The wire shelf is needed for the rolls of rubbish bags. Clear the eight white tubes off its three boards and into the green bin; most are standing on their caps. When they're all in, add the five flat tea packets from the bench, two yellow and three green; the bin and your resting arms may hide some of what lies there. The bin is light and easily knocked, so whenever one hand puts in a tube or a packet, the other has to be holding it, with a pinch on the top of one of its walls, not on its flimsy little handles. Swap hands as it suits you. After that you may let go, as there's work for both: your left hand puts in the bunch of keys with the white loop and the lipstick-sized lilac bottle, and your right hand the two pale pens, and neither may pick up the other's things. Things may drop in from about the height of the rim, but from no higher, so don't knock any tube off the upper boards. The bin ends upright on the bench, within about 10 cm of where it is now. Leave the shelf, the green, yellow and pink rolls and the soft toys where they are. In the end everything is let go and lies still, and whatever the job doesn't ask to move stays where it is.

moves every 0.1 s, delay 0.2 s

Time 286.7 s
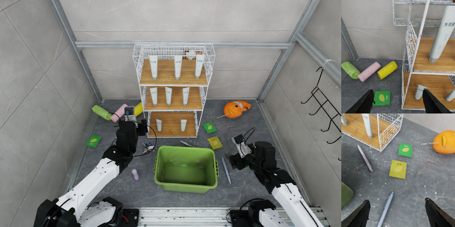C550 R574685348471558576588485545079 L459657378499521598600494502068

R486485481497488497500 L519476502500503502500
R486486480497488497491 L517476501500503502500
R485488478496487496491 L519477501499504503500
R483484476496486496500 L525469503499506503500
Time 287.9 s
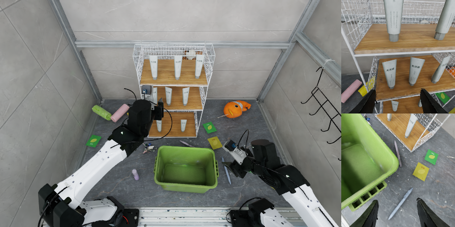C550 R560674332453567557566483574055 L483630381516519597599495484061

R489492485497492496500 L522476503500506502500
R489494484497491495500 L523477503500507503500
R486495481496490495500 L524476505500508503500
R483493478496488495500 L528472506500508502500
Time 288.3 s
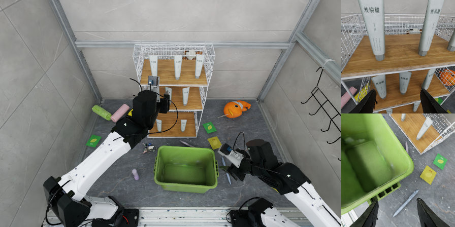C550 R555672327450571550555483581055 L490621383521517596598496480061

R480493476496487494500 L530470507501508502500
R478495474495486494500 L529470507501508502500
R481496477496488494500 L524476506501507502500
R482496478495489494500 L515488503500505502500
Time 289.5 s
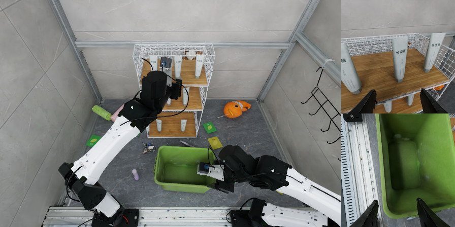C550 R536671309447582520517488598055 L502606387531515594595497469061

R495496491498496498500
R496496491499496498500
R495496491498496498500
R496496493499497499500
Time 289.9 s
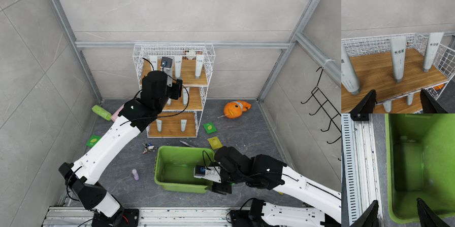C550 R533671307447584515510489599055 L503606387532515594595498468061

R498497495
R500496496
R500496497
R501496497
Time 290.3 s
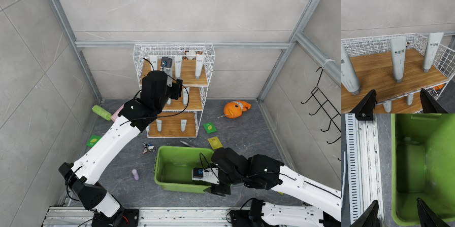C550 R532671305448584513507489599055 L503606387532515594595498468061

R501496498
R501497498
R501498499
hold
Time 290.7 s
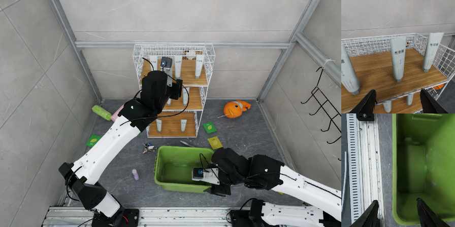C550 R531671305448584513507489599055 L503606387532515594595498468061

hold
hold
hold
hold
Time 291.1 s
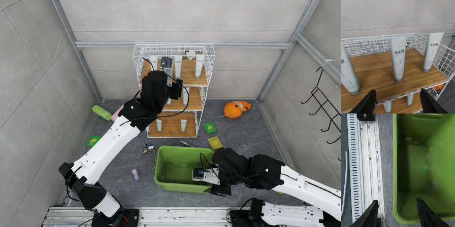C550 R532671304448585512507490599055 L503606387532515594595498468061

L504502511
L509503522500501500500
R495508502 L512506532
R491516503501500502500 L512508536
R488525504 L508506535
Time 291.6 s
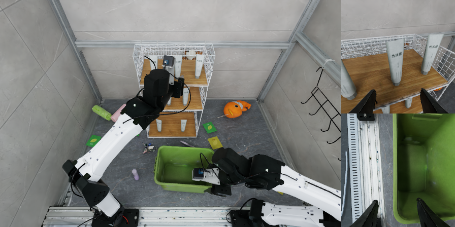C550 R532671304448585512507490599055 L506606390532515593595497468061

R488532504 L506501532
R490530504 L503497524
R491527504 L501495518
R494523502500501500500 L499494511
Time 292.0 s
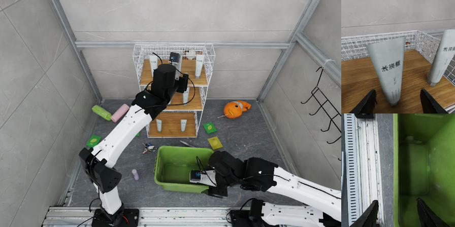C550 R530677305448584512507490599055 L510611401532518593595498467061

R497520501 L498493506
R498514501 L497494504
R499512501 L497495504
R500508501 L497496504
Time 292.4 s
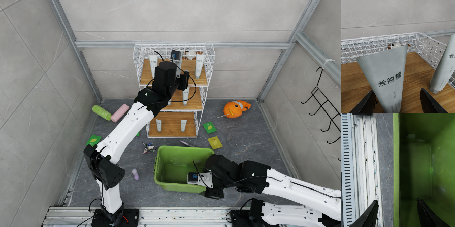C550 R528683305448584512507490599055 L511611403533517593594498467061

R500508500 L497497504
R501508500499500499460 L497498504501499500460
R501508500499500499460 L498499503501499500460
R501507500499500499465 L499499502501499500460
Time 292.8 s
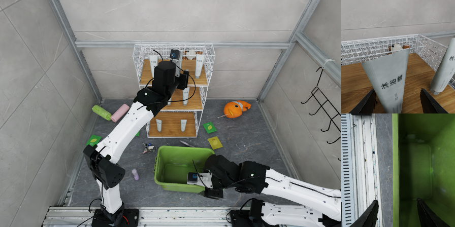C550 R528683305447584513507489599055 L510610404533516593594498467061

R501505500500500499484 L500500500500500500476
R500503500 L499499500500500500477
R501504498 L499499500500500500477
R502504498
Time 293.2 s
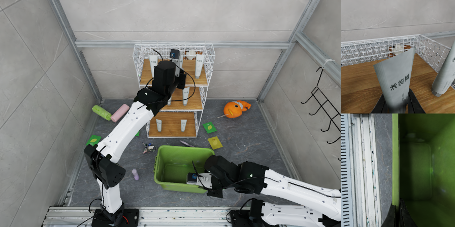C550 R528684306448584514508488599003 L510610404533516593594498467024

R501504497
R502503497 L499496497
R502503497 L499494496499500501490
R502503497 L498490495
R502503497 L499491495
R502503497 L499496495
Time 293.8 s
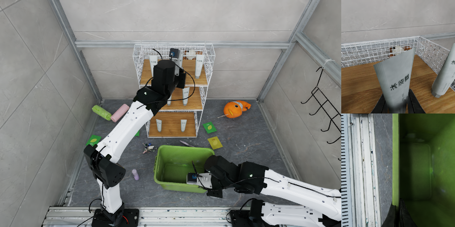C550 R528684306447584514507488599003 L510608404533515593594498467024

R502503497 L500501496497500502490
R502503497 L501504497497500502490
R502503497 L501503497497500502490
R502503498 L501502497497500502490
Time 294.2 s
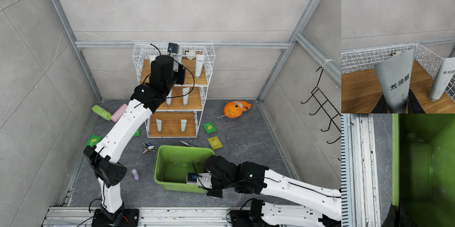C550 R528684306447584514507488599003 L509602403533513594594497467024

R502503498 L501503497
R502503498 L501506497497500502490
R502503498 L501508498497500502490
R502502498 L502508498497500502490
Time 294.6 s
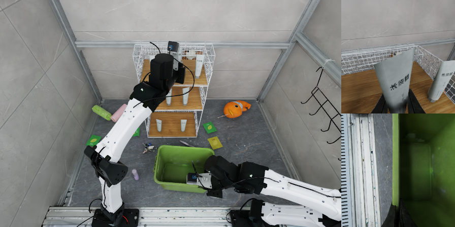C550 R528684306447584514507488599003 L509601403533513594594497467024

R502502498 L501507498
R502502498 L500505499
R502502498 L501503499
R502502498 L501501499
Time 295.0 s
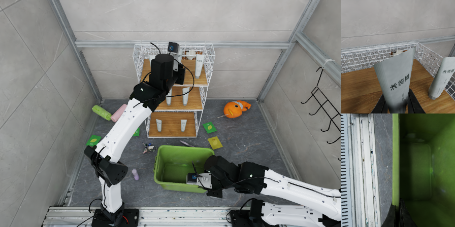C550 R528684306447584514507488599003 L509602403533515593594498467024

R501502498
R501501498
R500501498
R500500498
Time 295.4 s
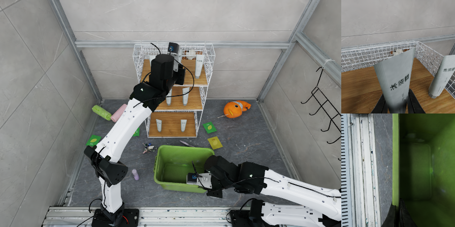C550 R528684306447584514507488599003 L508603403533516593594498467024

R500501498
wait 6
R505501496
R510501494498500499498
R517502491
R521503489497500497498
R522503488497500496498
R522503489497500495498
R521503490498501496498
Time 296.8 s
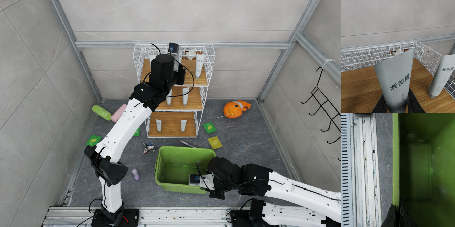C550 R530684304446583514506488599003 L509603402533516593594498467024

R520502491498502496498
R520502492498502496498
R518502494498503496498
R517501494499503497497
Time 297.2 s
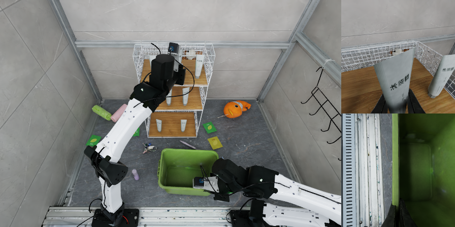C550 R533684302446583512505489599003 L509603402533516593594498467024

R517500494500503498497
R516500495500503498497
R513500497500503497497
R510500499500503497497
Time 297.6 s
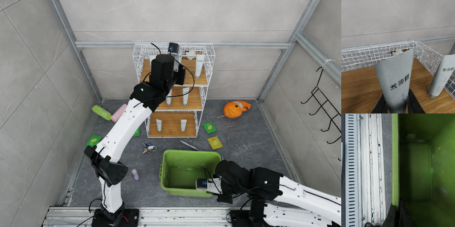C550 R535684301445583512505489599003 L509603402533516593594498467024

R507498501501503498497
R507498501501503498497
R507498501501503498497
R507498502501503498497
R506498502500503498497
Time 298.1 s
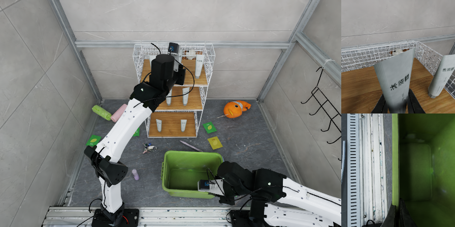C550 R537684299445583512505489599003 L509603402533516593594498467024

R504498503
R502498503
R502498503
R502499503
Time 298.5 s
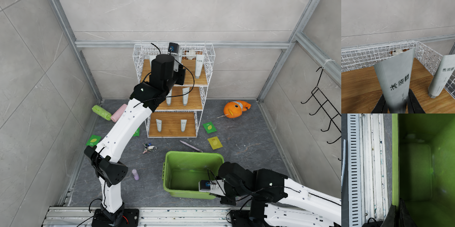C550 R538684299446583512505490599003 L509603402533516593594498467024

R501499503
R501500503
R501500503
R500500503
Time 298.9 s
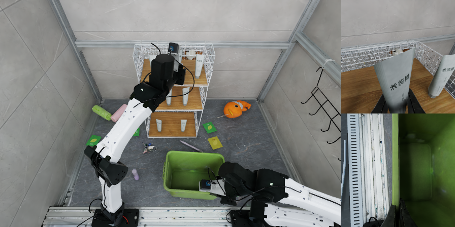C550 R538683299446584511507491599003 L509603402533516593594498467024

R500500503
R500500503
R500500502
R500501502
R500501502
R500500502
R500500502
R500500501 L502504490497503503490
R500500499500500500498 L503507479494506506490
R500500499 L503512468491509509490
L502512459490512511490
L500511453491514511490
L500511451492516511490
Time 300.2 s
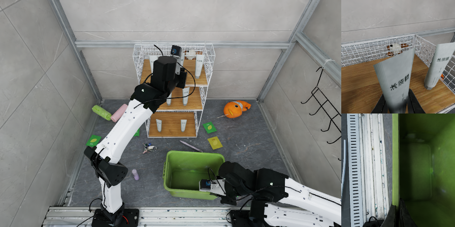C550 R538683299447584512507491599003 L510606400534521592594500465024

L501518452491516511490
L502524455491517511490
L503530458491517512490
L503533459491517512490
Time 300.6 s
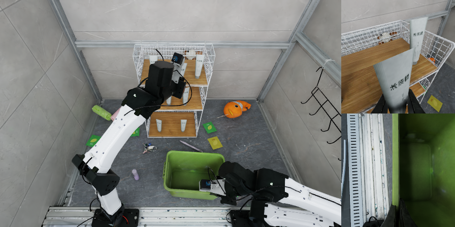C550 R538683299447584512507491599003 L510609387543531585588505454024

L504533461491517511490
L503533461492517511490
L502533463492516510490
L502534463493516510490
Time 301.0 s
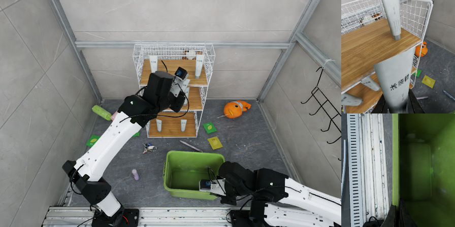C550 R538683299447584512507491599003 L511621375550545574579511439024

L502534464493517510490
L502534465493517510490
L501534466492517510490
L501535466492516510490
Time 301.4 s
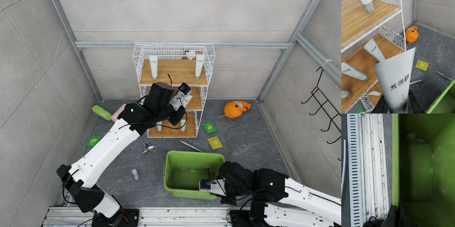C550 R538683299447584512507491599003 L512633366554556562569514428024

L501536465492517510490
L501536465492517509490
L501535465492517509490
L501535465492516509490
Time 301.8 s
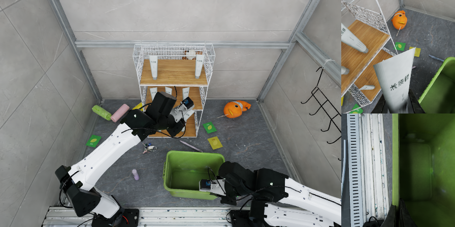C550 R538683299447584512507491599003 L513645358555566550557514419024

L501535465492516509490
L500536465492516509490
L500535466492516509490
L499535466491516509490
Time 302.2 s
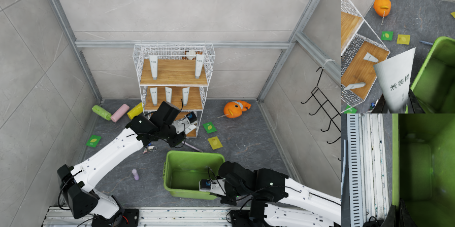C550 R538683299447584512507491599003 L514657350554575538543514411024

L500534466491517509490
L500536466491517509490
L500539466490516510490
L500541467489516511490
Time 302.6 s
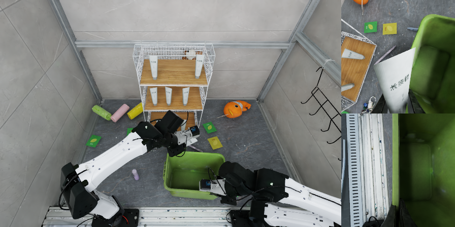C550 R538683299447584512507490599003 L514668342551582526530512405024

L499531475491512508490
L498530477491511508490
L497527477491510507490
L499526477491510507490
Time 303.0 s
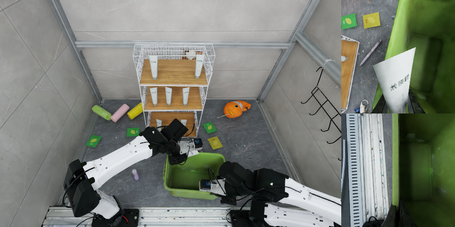C550 R539683299447584512507490599003 L515678335546587515517509402024

L498523479491509506490
L497520481492507506490
L496518482492506505490
L496517483492505505490
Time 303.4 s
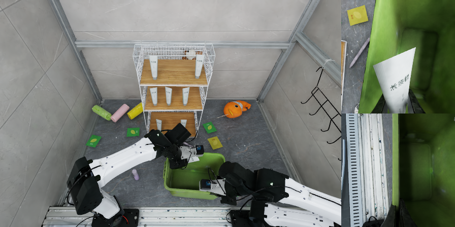C550 R539683299447584512507490599003 L515683332543590509509506401024

L496517484492505505490
L496516484492504505490
L496515484492504505490
L495515484492504505490
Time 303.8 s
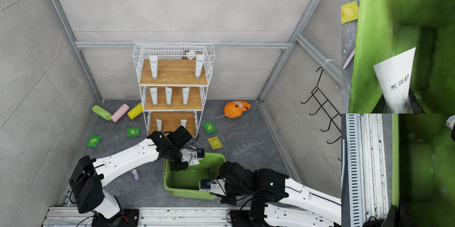C550 R539683299447584512507490599003 L516686330541591507506504400024

L495513485493504504490
L494511486493503503490
L495508488494503503490
L496506489494503502532
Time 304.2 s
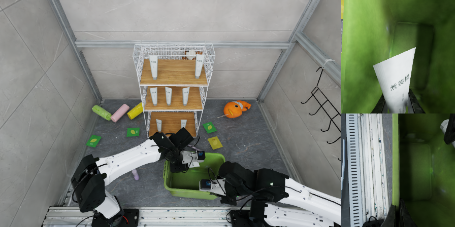C550 R539683299447584512507490599003 L516689328539592504505503400024

L496505490494503502532
L496505490494502502526
L496506491495502502500
L495505493496501502500
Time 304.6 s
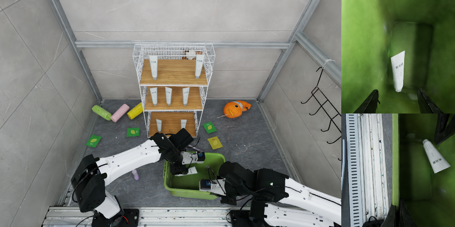C550 R539683299447584512507490599003 L515689328539592503503502400054

L496504495497501502500
L497503497
L498502499
hold
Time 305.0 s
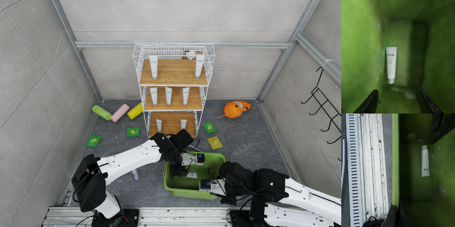C550 R539683299447584512507490599003 L515691325537593498501498400054

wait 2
L496488503504493498500
L492478505507488495500
L487467511510482493500
L486457516513479491500
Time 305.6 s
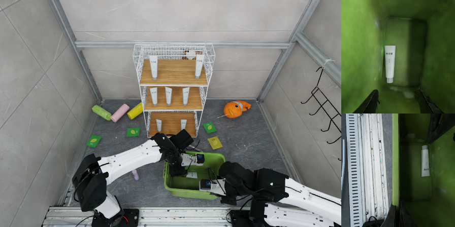C550 R539683299447584512507490599003 L514691325536593498503497400054

L486453522514477490500
L485455525514476490500
L485454530515475489500
L485450534516474487500
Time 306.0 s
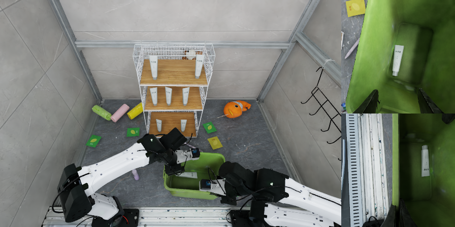C550 R539683299447584512507490599003 L510680327543590513518505402054

L486446539518473486500
L487442541519473484500
L488440543519473483500
L487439543519473483500
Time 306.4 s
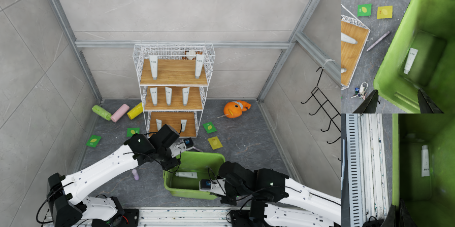C550 R539683299447584512507490599003 L505671333545584531538513409054

L487438544520473483500
L486438543520473483500
L484437543520473483506
L482435542521473482506
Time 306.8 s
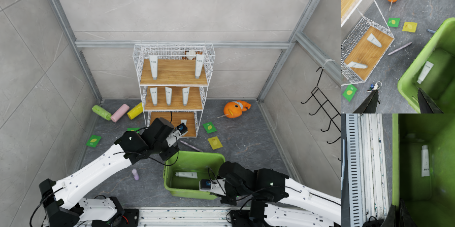C550 R539683299447584512507490599003 L502659343544574551558519421054

L481434542521473482500
L480434541521473482500
L479433540521472482500
L479435540521472482500
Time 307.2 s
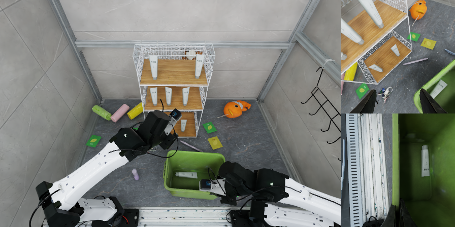C550 R539683299447584512507490599003 L499648354539562569576522438060

L479438540520472483500
L477440539520472483500
L476438538520472482500
L475437537520472482500
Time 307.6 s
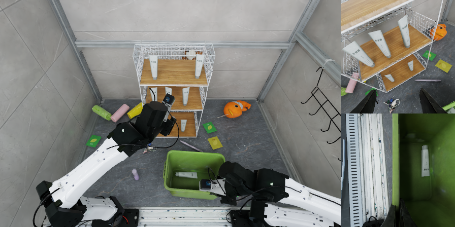C550 R539683299447584512507490599003 L495635364528547584589520459060

L475436537520472482500
L474437536520471482500
L475441534520473482500
L475443532519474483500
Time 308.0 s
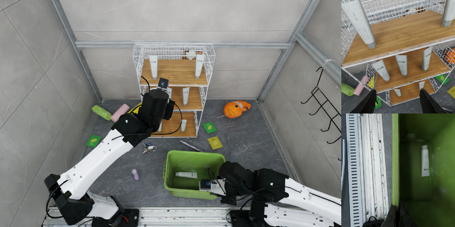C550 R539683299447584512507490599003 L491624374515535593597515479060

L479455521515480486500
L483465511512486489500
L485475502509491492500
L487478500508493493500
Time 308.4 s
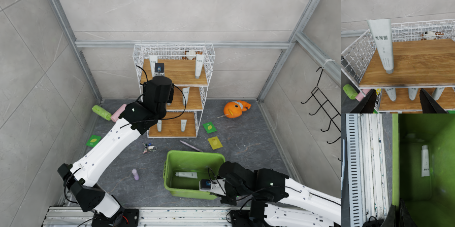C550 R539683299447584512507490599003 L488612385499522598600506500060

L488479500507493493500
L488479500507494493500
L490481499506495494500
L493487499505497496500
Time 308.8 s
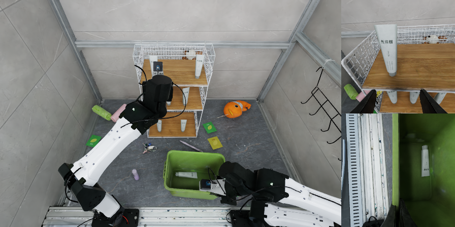C550 R539683299447584512507490599003 L487610386495519598600503504060

L497493498503498498500
L498496498
L499499498
hold
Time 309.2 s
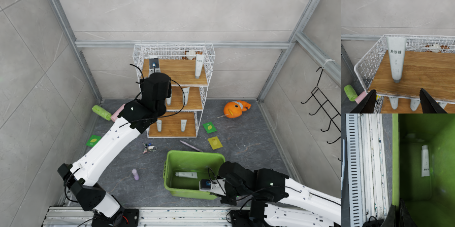C550 R539683299447584512507490599003 L485606386492515599600498509060

hold
hold
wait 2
L501502500
L502503500
